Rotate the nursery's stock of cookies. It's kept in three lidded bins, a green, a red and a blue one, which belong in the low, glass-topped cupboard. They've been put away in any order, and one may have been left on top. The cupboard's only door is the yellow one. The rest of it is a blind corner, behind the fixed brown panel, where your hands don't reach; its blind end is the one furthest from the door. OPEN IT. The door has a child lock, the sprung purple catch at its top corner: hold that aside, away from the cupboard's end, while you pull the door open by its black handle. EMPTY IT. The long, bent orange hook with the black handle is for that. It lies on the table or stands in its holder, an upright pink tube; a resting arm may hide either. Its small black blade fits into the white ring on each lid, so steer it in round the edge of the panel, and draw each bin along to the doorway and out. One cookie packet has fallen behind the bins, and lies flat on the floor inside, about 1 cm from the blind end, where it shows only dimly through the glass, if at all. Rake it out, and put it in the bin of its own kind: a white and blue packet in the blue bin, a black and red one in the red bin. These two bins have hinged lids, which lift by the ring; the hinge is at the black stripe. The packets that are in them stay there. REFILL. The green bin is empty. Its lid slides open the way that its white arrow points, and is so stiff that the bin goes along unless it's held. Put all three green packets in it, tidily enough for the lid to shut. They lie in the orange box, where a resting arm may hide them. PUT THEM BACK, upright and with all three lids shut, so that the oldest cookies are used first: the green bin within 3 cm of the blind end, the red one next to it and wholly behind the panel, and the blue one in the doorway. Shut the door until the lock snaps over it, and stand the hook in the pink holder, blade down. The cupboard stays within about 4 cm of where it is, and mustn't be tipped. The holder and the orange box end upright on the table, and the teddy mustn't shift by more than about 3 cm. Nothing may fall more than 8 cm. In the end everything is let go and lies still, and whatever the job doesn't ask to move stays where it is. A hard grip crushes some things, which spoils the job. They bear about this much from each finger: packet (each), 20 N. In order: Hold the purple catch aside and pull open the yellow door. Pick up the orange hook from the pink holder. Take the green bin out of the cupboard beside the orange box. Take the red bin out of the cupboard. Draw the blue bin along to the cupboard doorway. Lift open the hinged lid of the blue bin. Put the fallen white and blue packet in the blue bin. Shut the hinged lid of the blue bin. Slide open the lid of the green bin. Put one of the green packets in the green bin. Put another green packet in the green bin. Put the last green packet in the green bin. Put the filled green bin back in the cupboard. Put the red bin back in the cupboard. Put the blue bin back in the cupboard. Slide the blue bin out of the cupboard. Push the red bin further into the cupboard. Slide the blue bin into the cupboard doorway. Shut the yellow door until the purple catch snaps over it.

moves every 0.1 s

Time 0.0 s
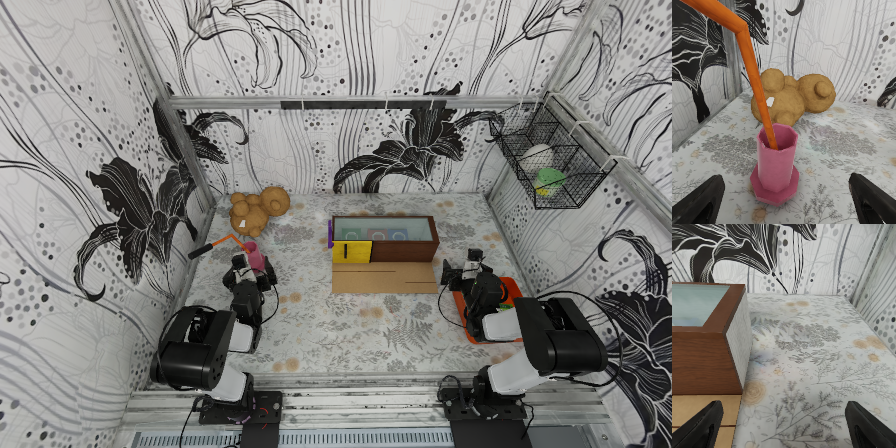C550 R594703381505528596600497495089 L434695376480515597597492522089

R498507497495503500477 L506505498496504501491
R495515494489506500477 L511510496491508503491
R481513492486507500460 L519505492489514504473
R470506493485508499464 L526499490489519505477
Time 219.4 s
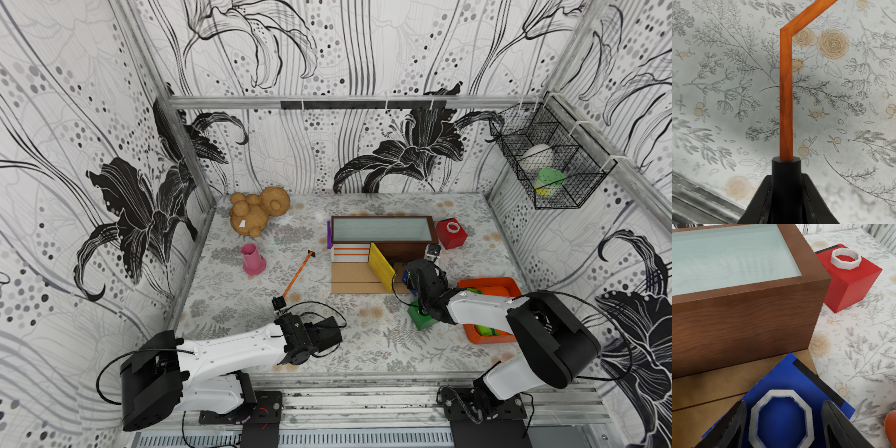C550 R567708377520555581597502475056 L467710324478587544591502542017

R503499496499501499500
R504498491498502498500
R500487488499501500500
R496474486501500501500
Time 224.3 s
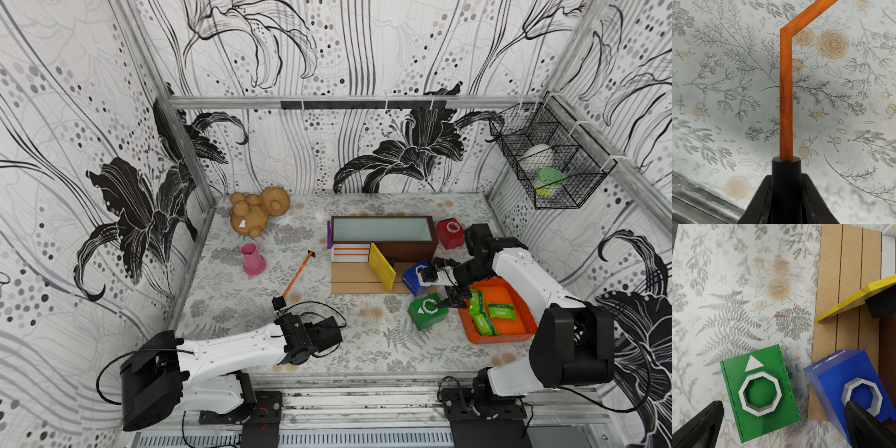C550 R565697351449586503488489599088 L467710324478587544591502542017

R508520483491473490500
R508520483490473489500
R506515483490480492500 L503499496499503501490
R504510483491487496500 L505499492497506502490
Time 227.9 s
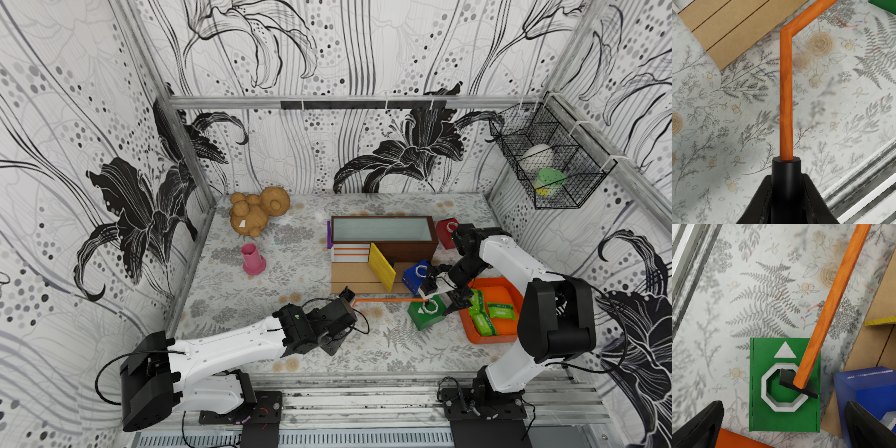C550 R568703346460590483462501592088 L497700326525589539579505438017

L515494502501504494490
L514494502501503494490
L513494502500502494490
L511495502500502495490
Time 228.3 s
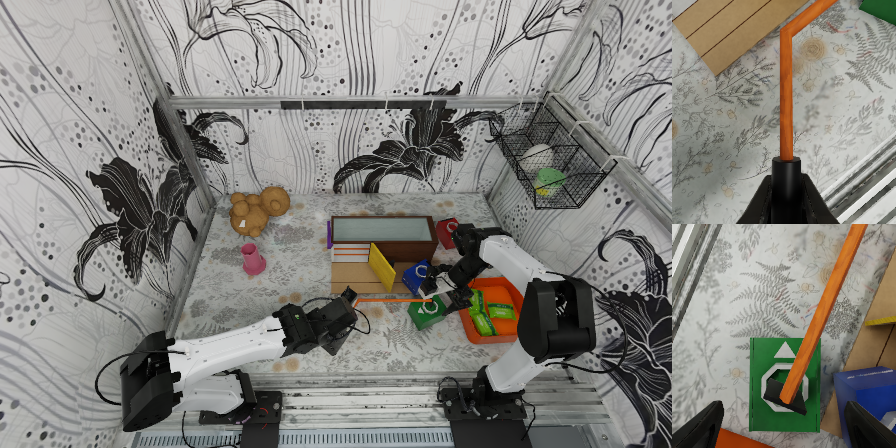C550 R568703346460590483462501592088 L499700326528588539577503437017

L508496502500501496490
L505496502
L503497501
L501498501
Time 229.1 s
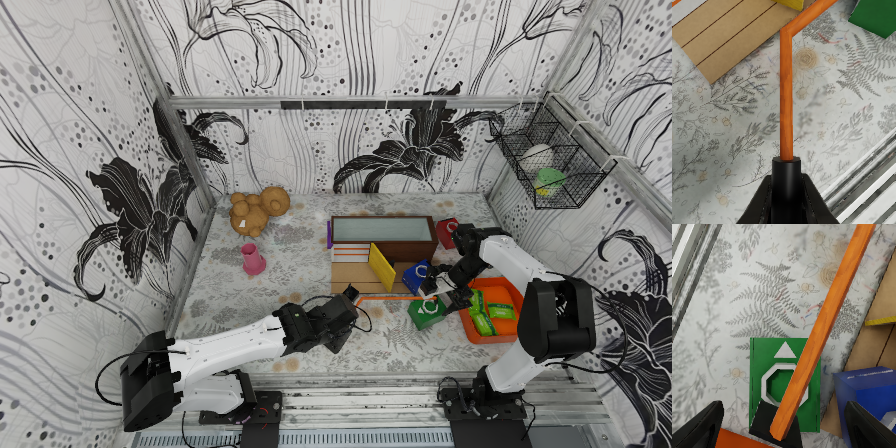C550 R568703346460590483462501592088 L500699327532587539577501436017

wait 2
L498504500
L498507499
L498509499
L497513499
L495515498500499502490
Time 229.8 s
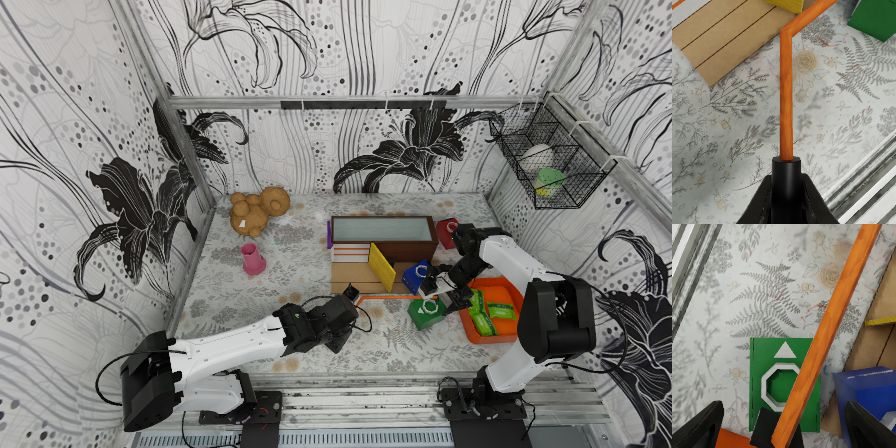C550 R568703346460590483462501592088 L501699327532586539577500436017

L495514498
L496510498
L496508499
L495508499
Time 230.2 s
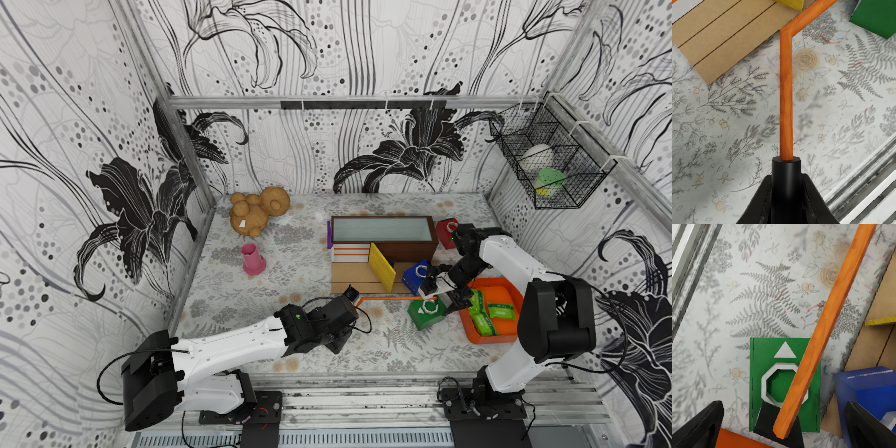C550 R568703346460590483462501592088 L501700327532586539577500436017

L495508498
L495509498
L495507499
L496504500
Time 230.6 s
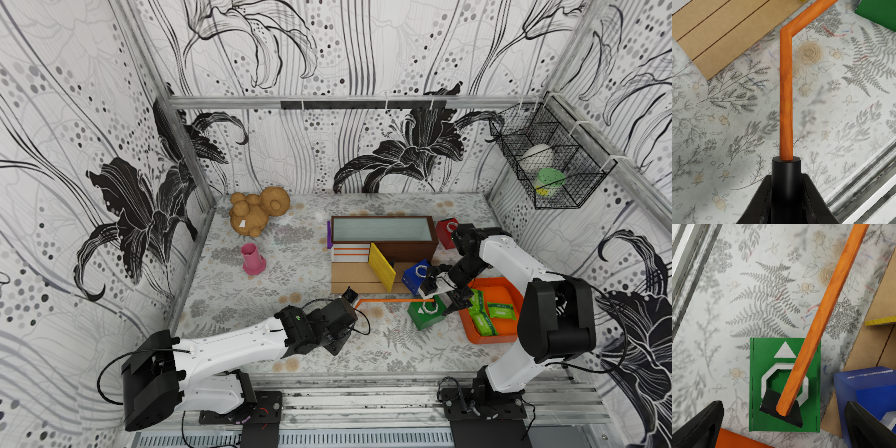C550 R568703346460590483462501592088 L500702327531587539577501436017

hold
hold
hold
hold
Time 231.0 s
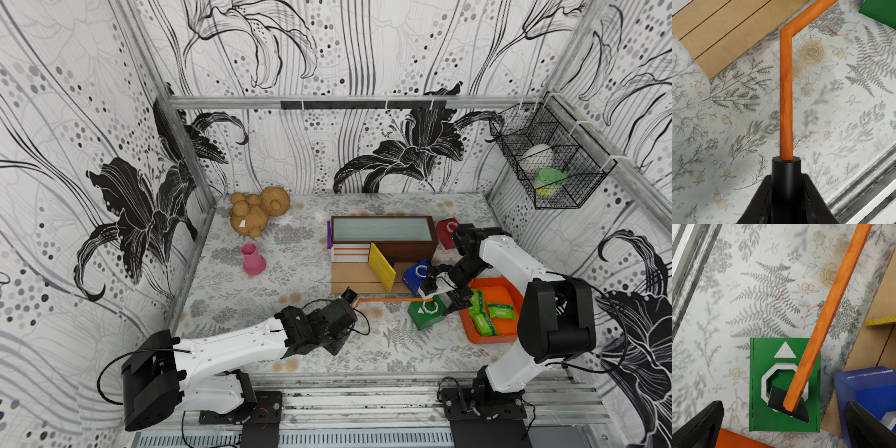C550 R568703346460590483462501592088 L499703327530587539577502437017

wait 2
L501499499
L501499499
R500503502502500500500 L501501499499501501490
R499506505 L501502500
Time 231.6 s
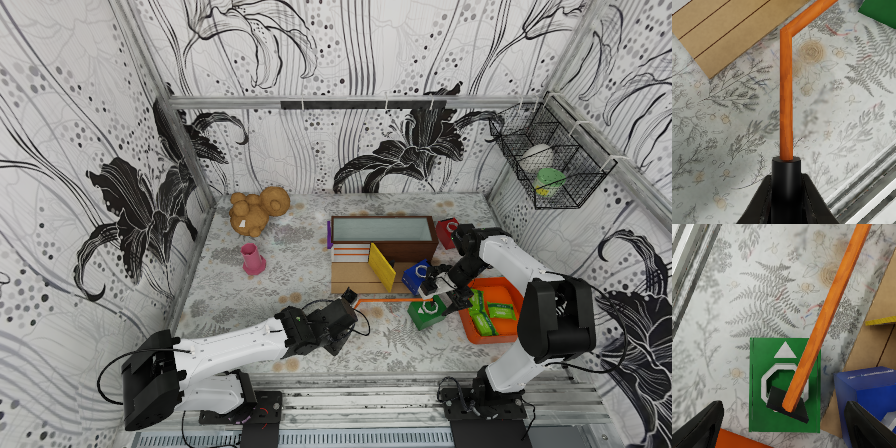C550 R568703346460590483462501592088 L500703327530587539578502437017

R499514506503500500492 L501506500498501503490
R499520507503501501492 L502510500497501505490
R499517505503501501495 L502508500498501504490
R499515505502500501500 L502504500
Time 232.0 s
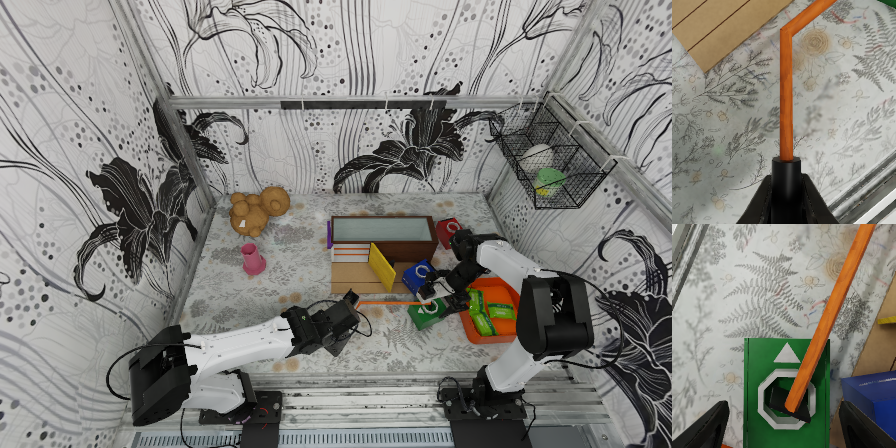C550 R568709346460590483462501592080 L499706327527589538578503437017

R498513505 L502500500499501501490
R498514503 L502501500
R498512502 L502501500
R499509503501500500500
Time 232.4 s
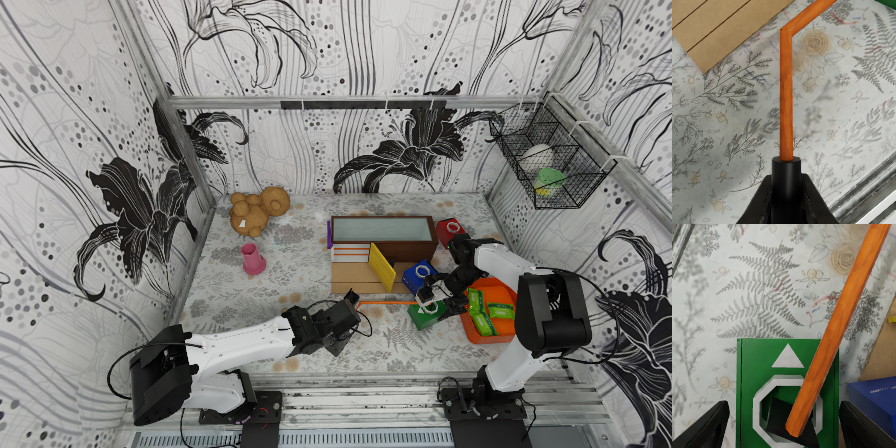C550 R568713346460590483462500592080 L500706327527589538578503437017

R499508503
R499509502
R499508501
R499506501
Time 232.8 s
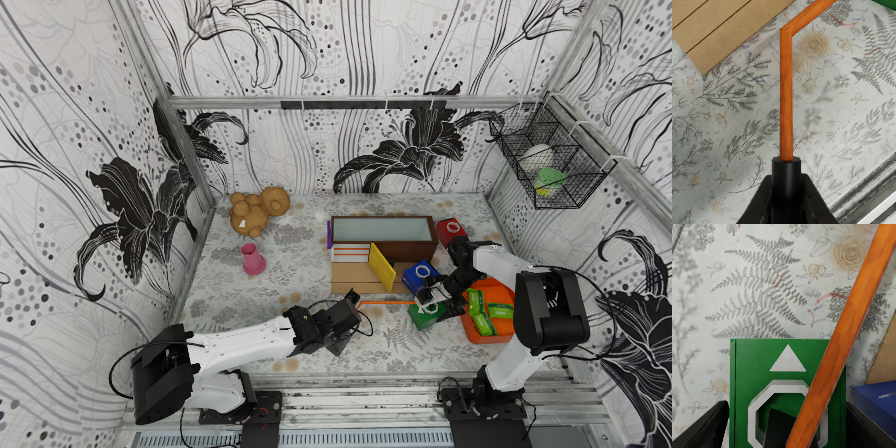C550 R568716346460590483462501593080 L500706327527589538578503437017

R499505501
R499503501 L498500498
R499502502 L498501498
R499501502500500500478 L499501498
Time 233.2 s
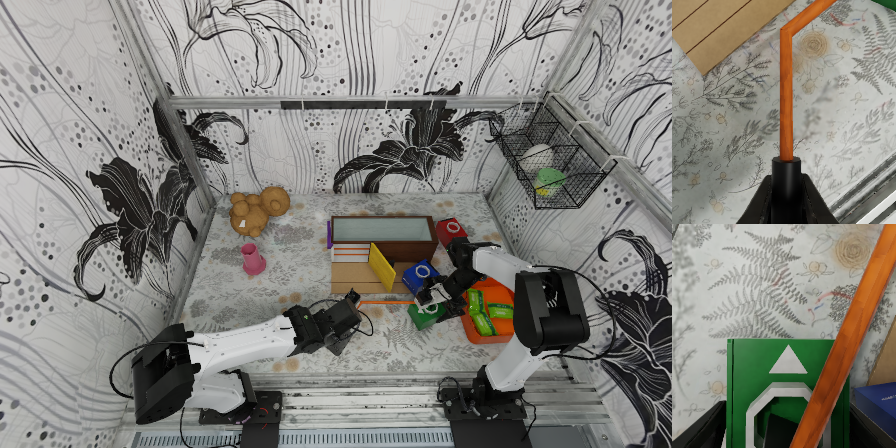C550 R568716346460590483462500593075 L500706327527589538577503437017

R499500501500500500478 L499501498
R499500501500500500489 L499501498
R499500501500500500491 L499501499
R499500501500500500491 L499501499
R499500501500500500491
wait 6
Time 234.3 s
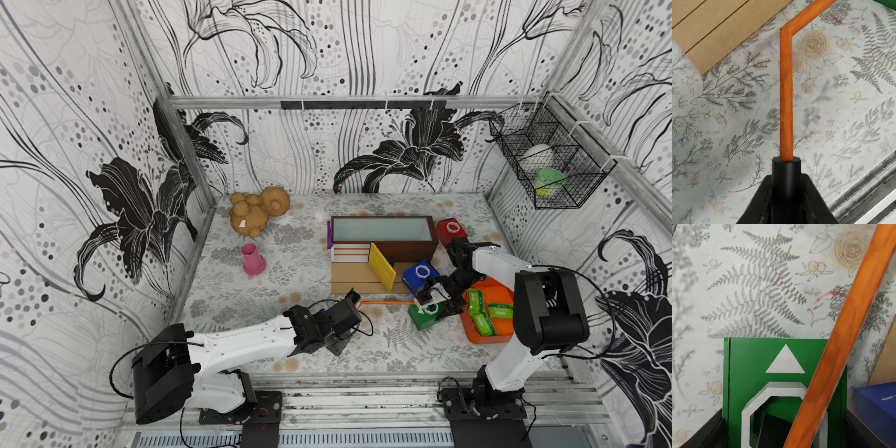C550 R567717346460590483463500593068 L500706327527589537577503437017

hold
L500501501501500500490
L497503500502500499490
L495506500503500498490
L491510498
L489510497
L487510496501499501490
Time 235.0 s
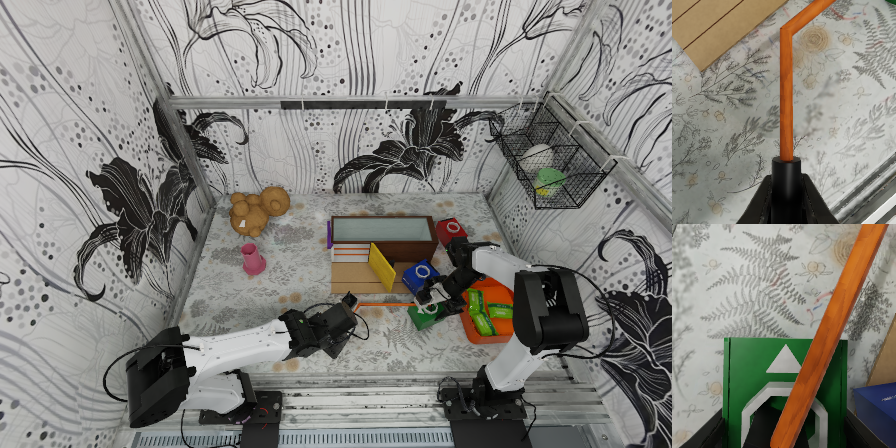C550 R567717346460590483462500593068 L499708326529588538577503436017

L486510496
L482509494
L478509492
L475508491499499503490
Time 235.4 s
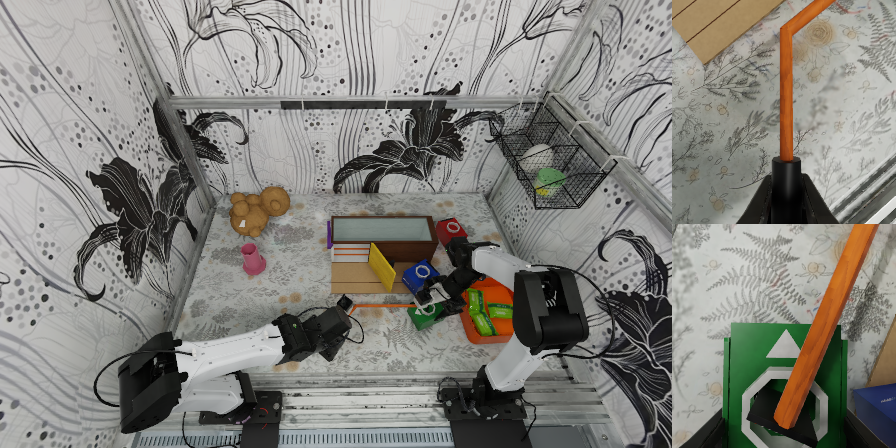C550 R567717346460590483462500593068 L496709325530587539577503436017

L475508491499499503490
L475507490499500504490
L473508489499500504490
L472508489498500504490
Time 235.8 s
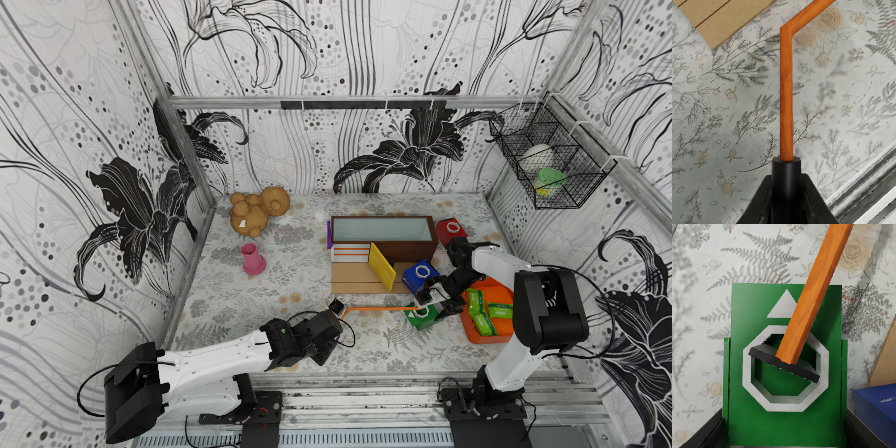C550 R567717346460590483462500593068 L490709323529587540577503437017

L471508489498501504490
L472508488498501504490
L472509487498501504490
L473509487498501504490
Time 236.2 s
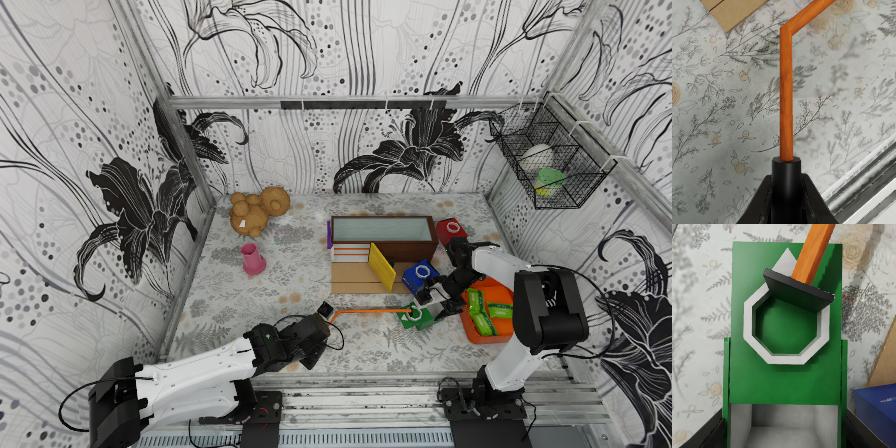C550 R567717346460590483462500593068 L485709321529587540578503437017

L474509488498501504490
L476508489498501504490
L478508490498501503490
L483508492
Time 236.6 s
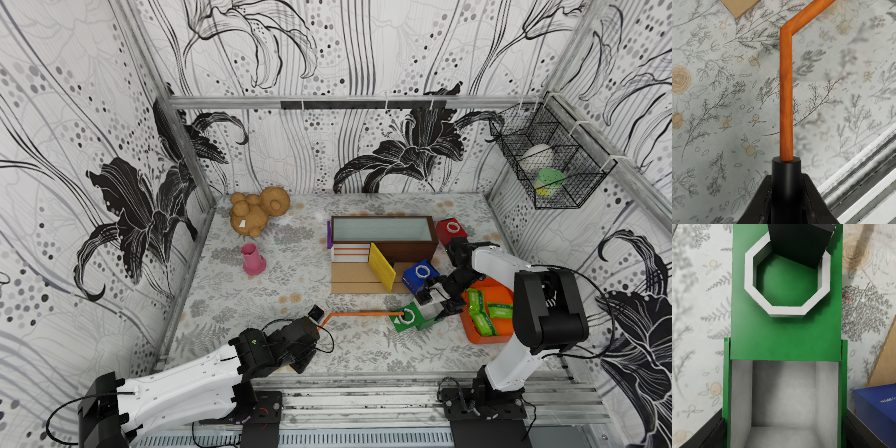C550 R567717346460590483462500593068 L478708319528587541578504437017

L487507493499501502490
L492507495
L494507496
L495507497
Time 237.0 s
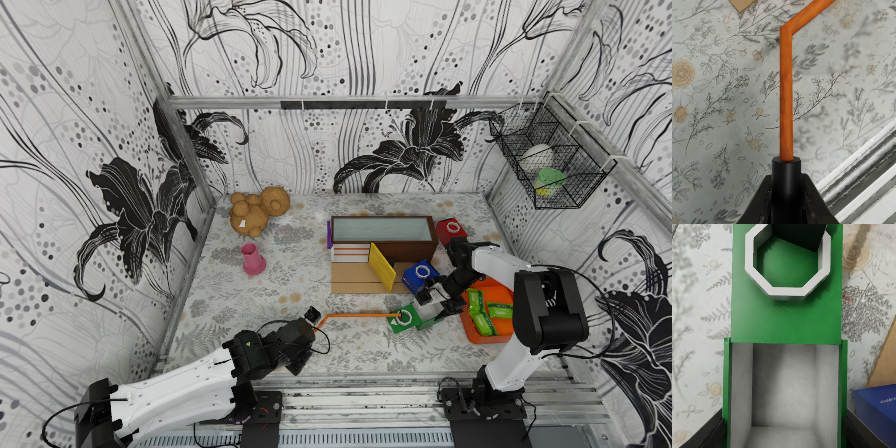C550 R567717346460590483462500592068 L477708318529587541578504437017

L495507497
L497504498
L498502499
L500499500
L502497500
L503496501
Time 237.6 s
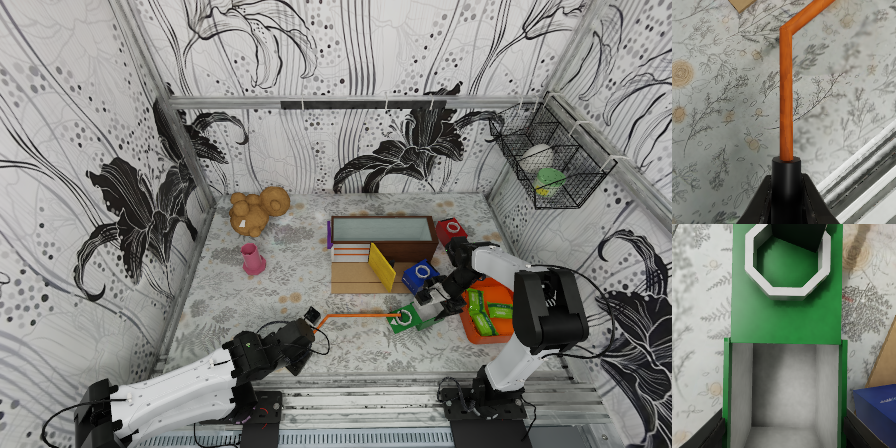C550 R567717346460590483462500592068 L477709318529587541577504437017

L504494502
L505493503
L507491503500500500490
L506492503
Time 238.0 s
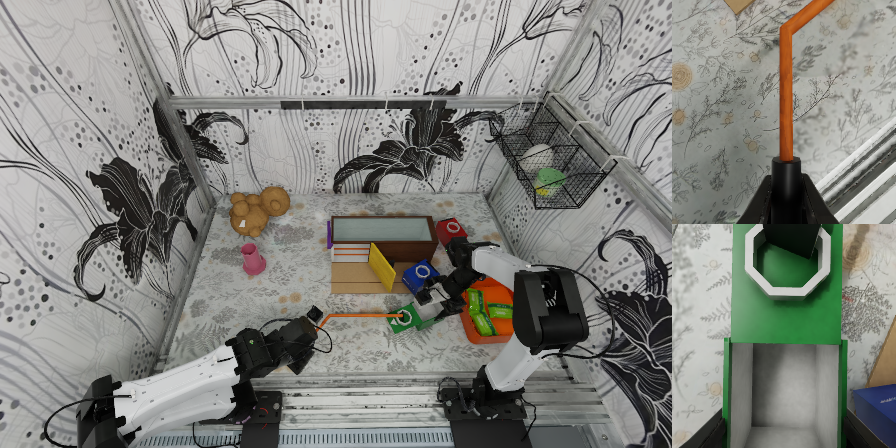C550 R567717346460590483462500592068 L478708318528588539577504436017

R500500500500500500514 L505493503
R500500500500500500512 L504494503
R500500499499500500509 L505494503
R500499497 L507492504501499497490
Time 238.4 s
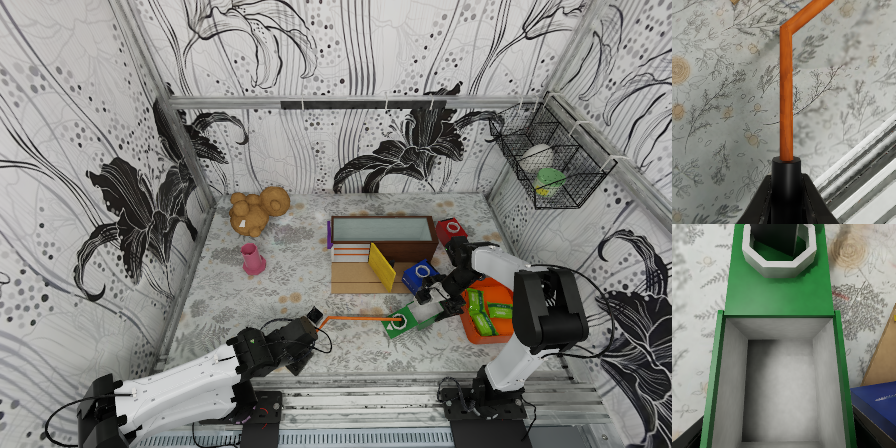C550 R567717347460590484462499592079 L477709317526589537576505435017

R500499496 L508491505502499496490
R500498496 L508491505502499496490
R500498496 L508492504502499496490
R501498497 L506494504502499496490
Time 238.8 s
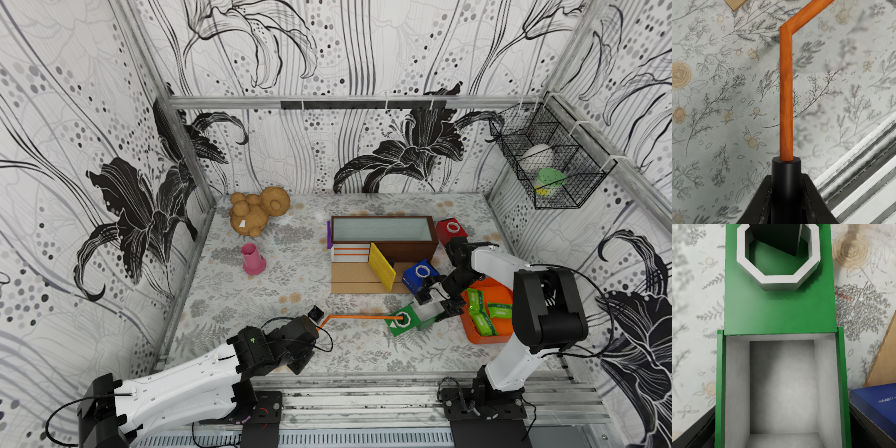C550 R567717347460590484462500592079 L478707318527588538576505435017

R500498498 L504496503501499497490
L502498503
L503498502
L503498502
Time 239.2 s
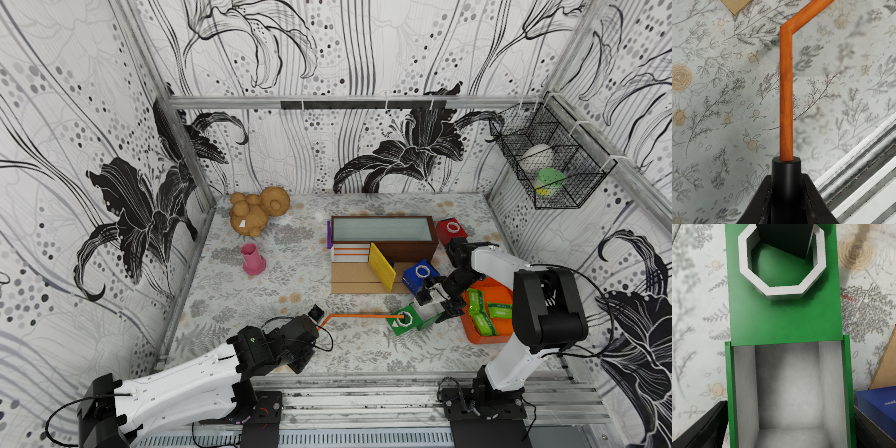C550 R567717346460590482462501592079 L478707318528588538576504435017

R500499502 L502498501
hold
hold
hold
R500492501
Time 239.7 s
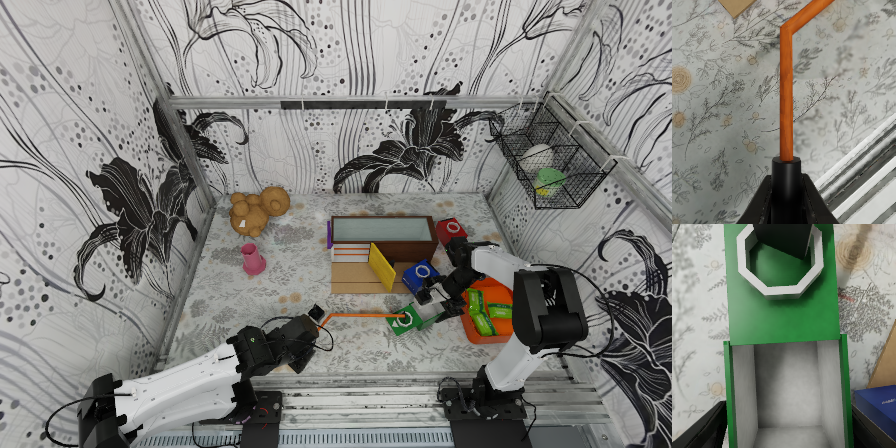C550 R567716346460590482462501592079 L479707318528588539576504435017

R500485500
R501471500500502500500
R503461498500504500500
R506466497498512499495
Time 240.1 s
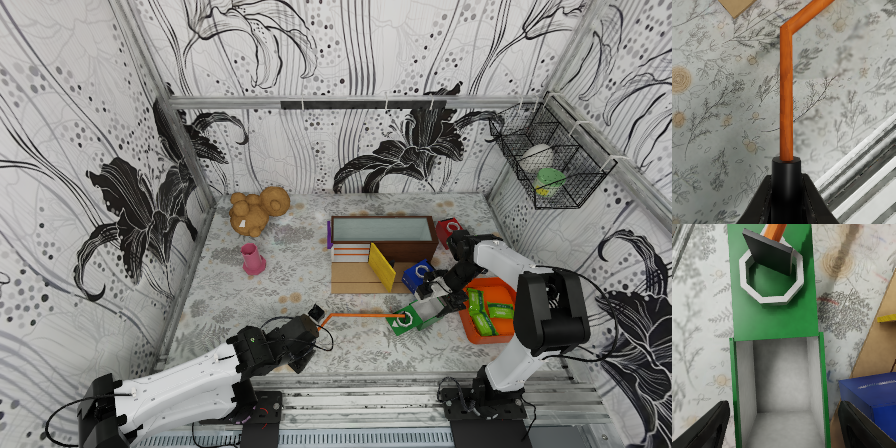C550 R567709348460590484463500593078 L479707318528588539576504435017

R510477496496518498495
R514490495493523497495
R514496497492526497495
R514497498493527497495
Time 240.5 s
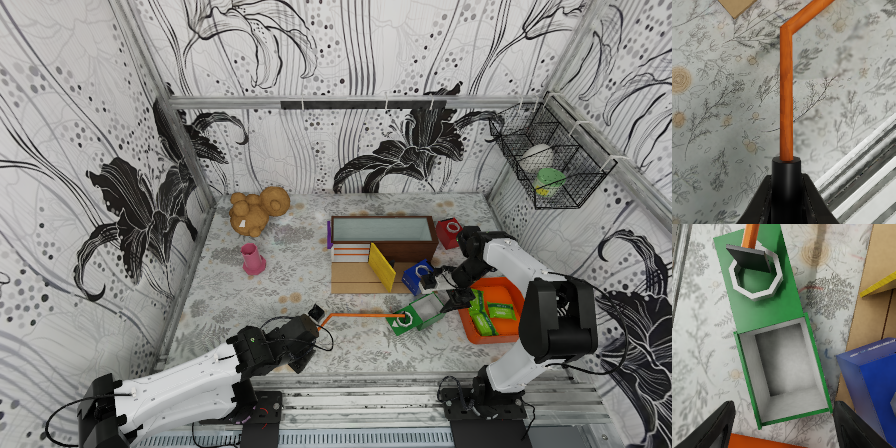C550 R571705348459590487484506599071 L479707318528588539576504435017

R515497498494527497495
R515498498494527497495
R515499499494527497495
R514500500494527497495
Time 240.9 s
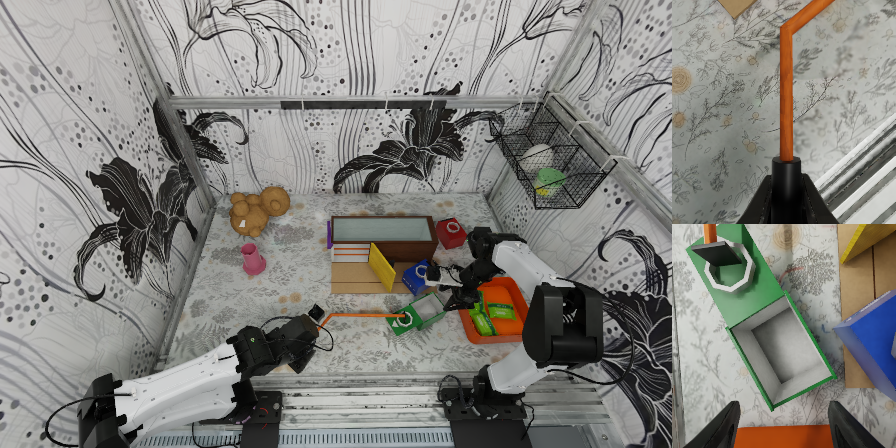C550 R575704348459591492511514598064 L479707318528588539576504435017

R515500501495527497495
R515500502495528497495
R515500502496528497495
R515501503496528497495
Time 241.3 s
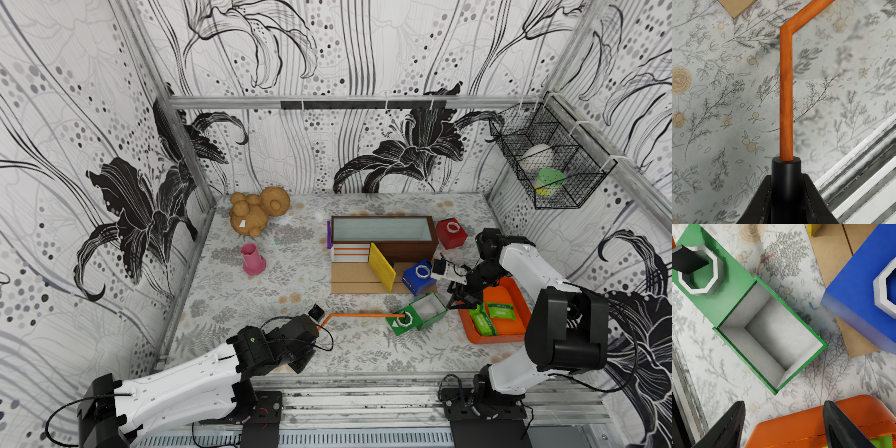C550 R579704348460591495534520592058 L479707318528588539576504435017

R515501503496528497500
R516501504496527497500
R516501504496527497500
R516502504496527497500
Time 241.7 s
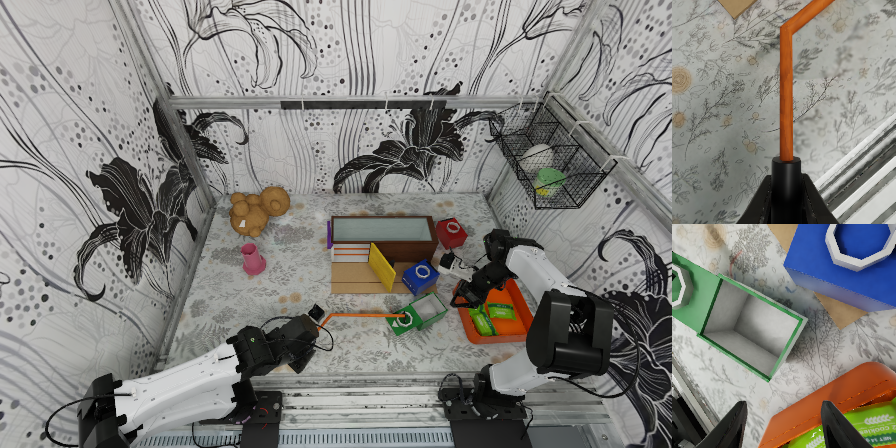C550 R584704349462592499560525576055 L479707318528588539576504435017

R516502503497528497500
R516502504497528497500
R516501504497528497500
R516501505497528497500
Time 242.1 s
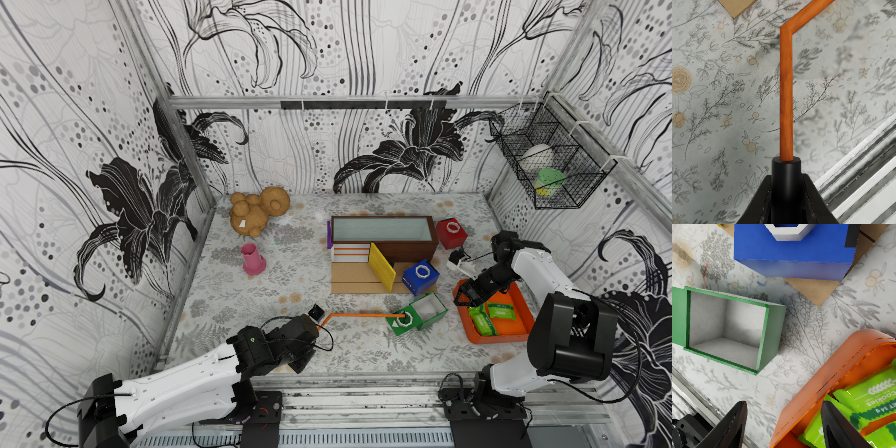C550 R588705349465593503578528556055 L479707318528588539576504435017

R516502504497528497500
R517502504497528497500
R517502504497528497500
R517502504497528497500
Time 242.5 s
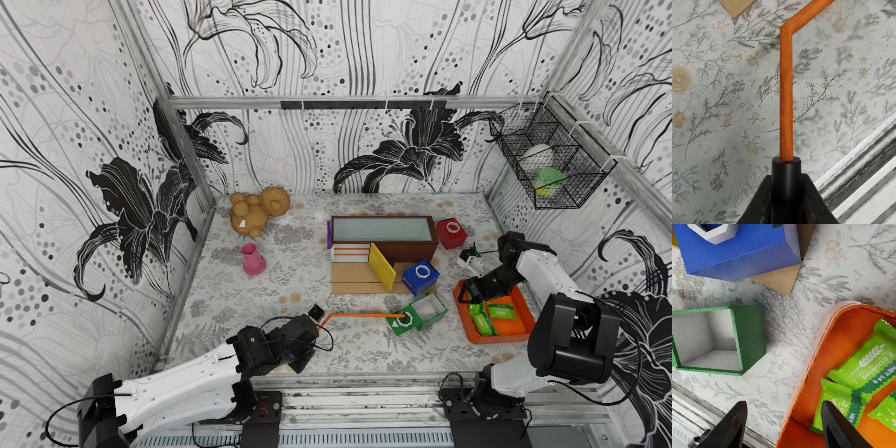C550 R592705350468594505591529531055 L479707318528588539576504435017

R517502504498528496500
R517502504498528496500
R518502504498528496500
R518502504498528496500
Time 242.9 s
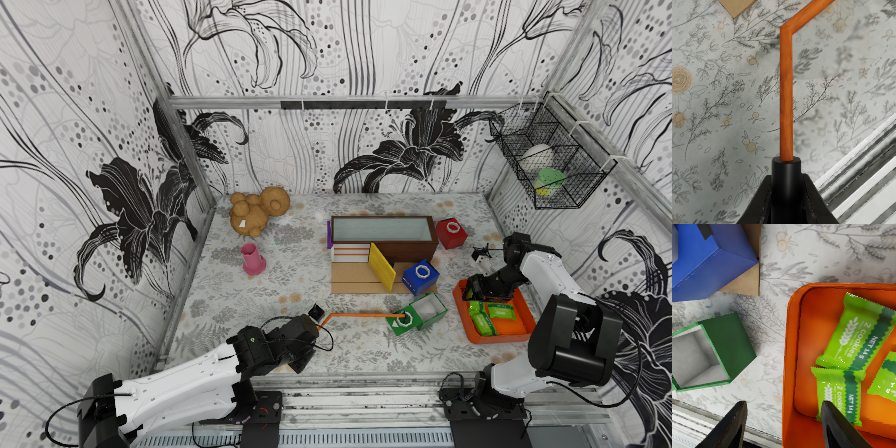C550 R596706350472596507596528504055 L479707318528588539576504435017

R519502504498528496500
R518502504498528496500
R519502504498528496500
R519502504498528496500
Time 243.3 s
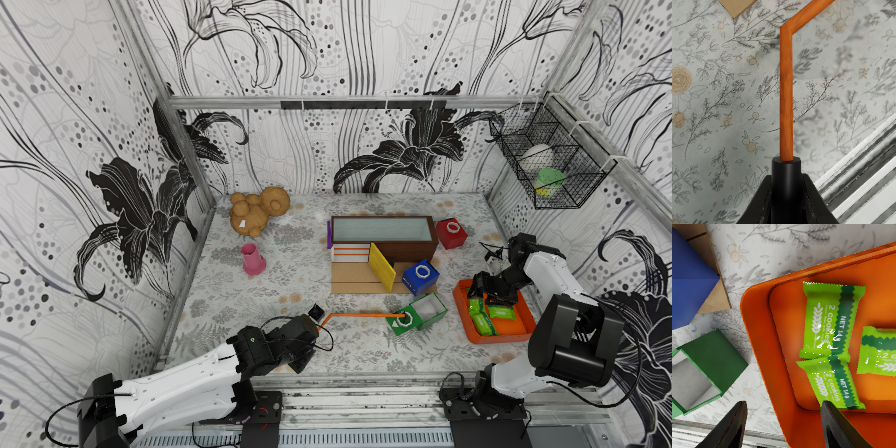C550 R601706350476597508594525477055 L479707318528588539576504435017

R519502504498528496500
R519502504498528496500
R520502504498528496500
R520503505498528496500
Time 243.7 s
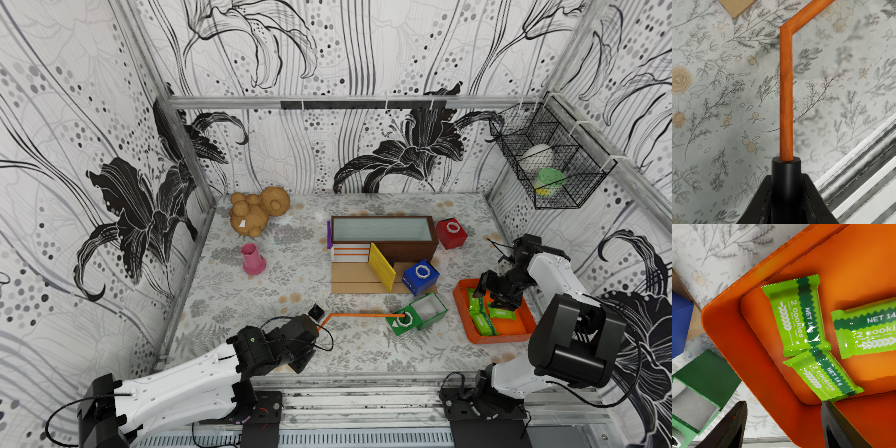C550 R605707349480598508585521451055 L479707318528588539576504435017

R521503506498528495500
R521503506498528495500
R522503506498529495500
R523502507498529495500
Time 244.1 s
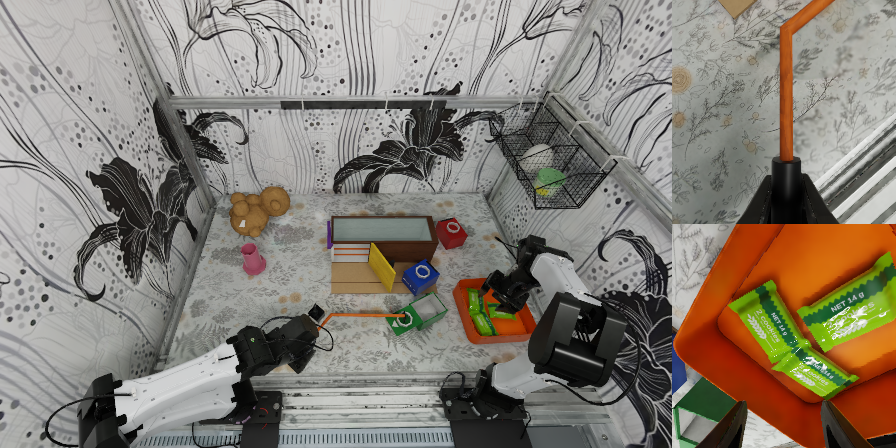C550 R609708348484598507569516429055 L479707318528588539576504435017

R523502508498529495500
R523501508498529495500
R523501507498529495500
R523501506498528494500
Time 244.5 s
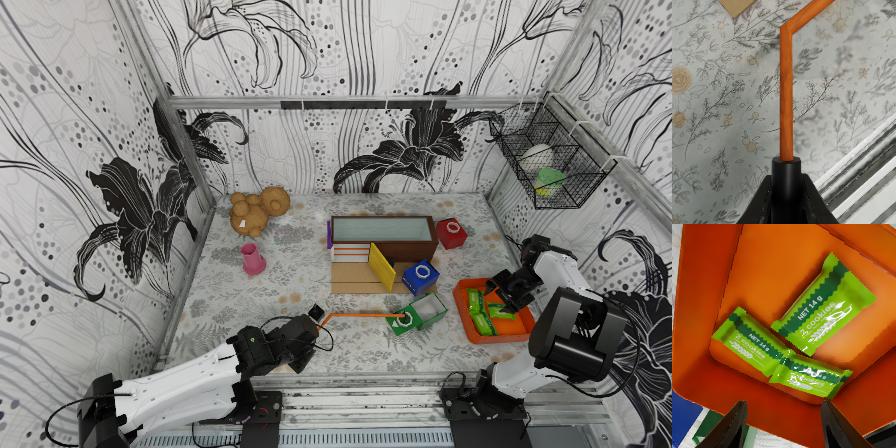C550 R613708349487599505548511413055 L479707318528588539576504435017

R523502505498528494500
R522502504498528494500
R523502504498529494500
R522502504498527494500
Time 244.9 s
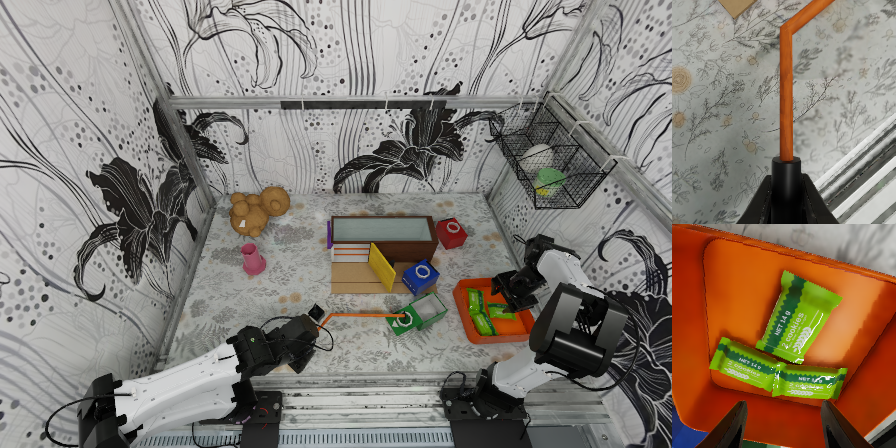C550 R618709348491600503523505403055 L479707318528588539576504435017

R521501504498525494500
R519501504498521494500
R519501503499520494500
R518501502498520494500
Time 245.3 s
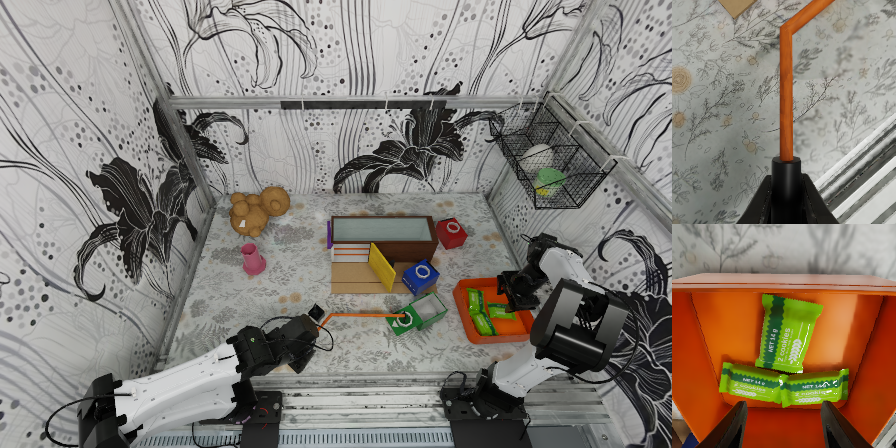C550 R621709349493600501505502400055 L479707318528588539576504435017

R518501501498520494500
R515501502499514495500
R512501501500509495500
R510500501500505496500
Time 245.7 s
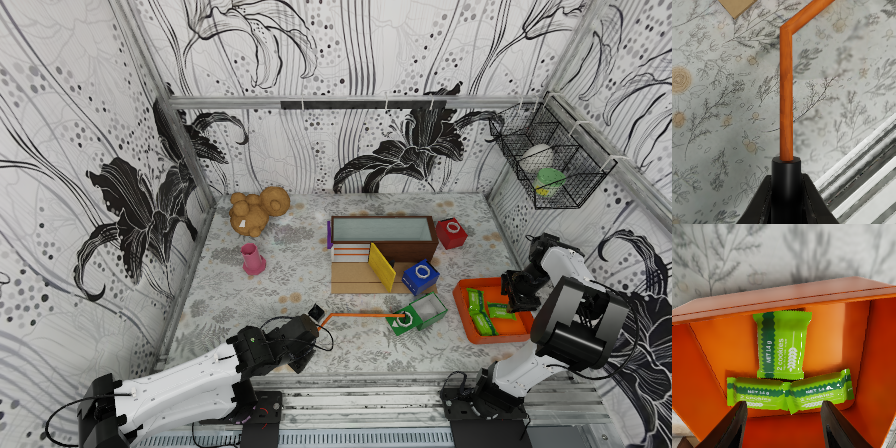C550 R623710349495600500491500400055 L479707318528588539576504435017

R509500501500503496500
R509500502500502496500
R509500501500502496500
R507500502501501497500
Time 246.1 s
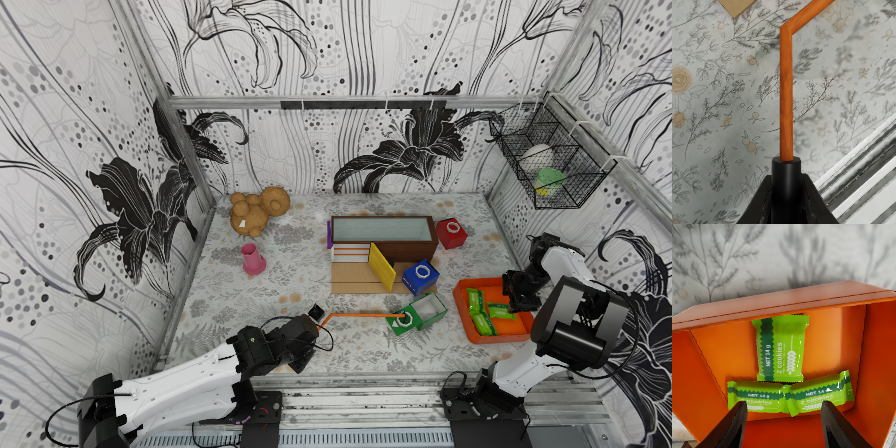C550 R624710348497600499489499401055 L479707318528588539576504435017

R506500502
R504500503
R502500503
hold
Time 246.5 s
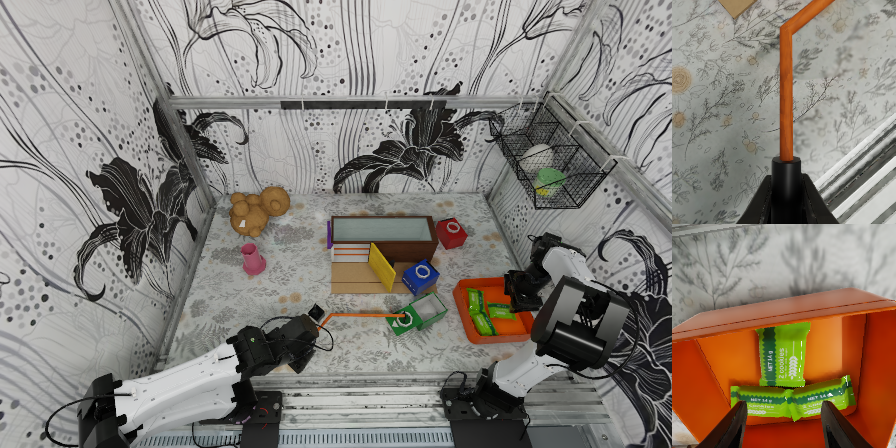C550 R625710349498600500488500401055 L479707318528588539576504435017

hold
hold
hold
hold
R501506504501500499500
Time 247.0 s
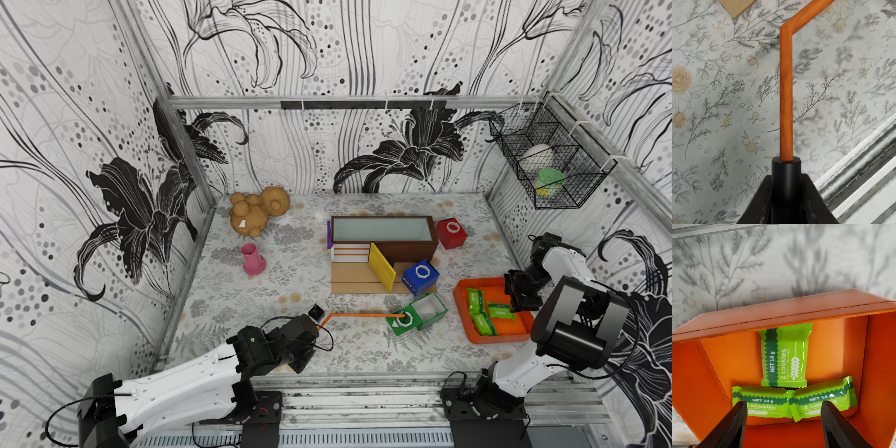C550 R626710349499600501488501401055 L479707318528588539576504435017

R503512508503500498500
R502527507503500498500
R500541502
R498535499
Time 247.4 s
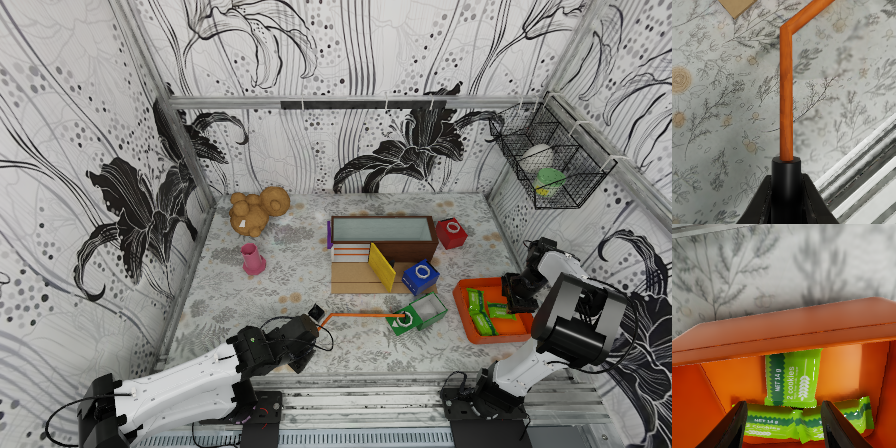C550 R626717350500600502488502401055 L479707318528588539576504435017

R499527499499500500500
R500520500
R497518496499500501500
R495518492497500502500
